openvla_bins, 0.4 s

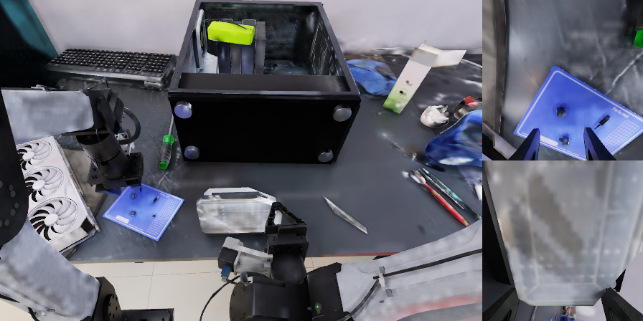R 67 120 523, -10 -60 80, 0 -80 -60, 80. L -258 67 617, -1 60 80, 99 -12 11, 44. Camera 564, 1 -63 -77

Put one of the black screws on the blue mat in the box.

128 128 128 128 128 128 193 127 133 137 129 128 128 125
